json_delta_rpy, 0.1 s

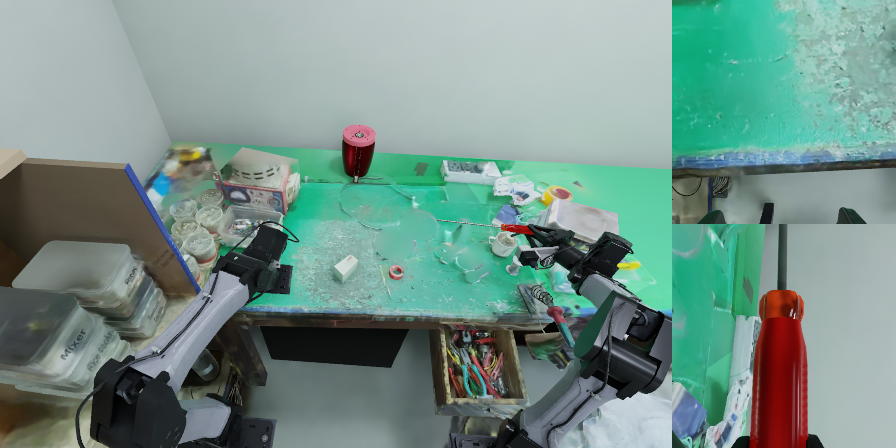R 505 -455 221, 88 44 -19, 16 9 98, 26. L 315 241 182, 50 0 -87, 0 -100 0, 54. Camera -105 77 868, 67 2 -74, 6 -100 3

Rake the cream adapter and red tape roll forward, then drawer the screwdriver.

{"right": {"position": {"x": -21.8, "y": -15.1, "z": 0.1}, "rotation": {"roll": 2.1, "pitch": 4.3, "yaw": -4.9}, "grip": 0.00}, "left": {"grip": 0.60}}
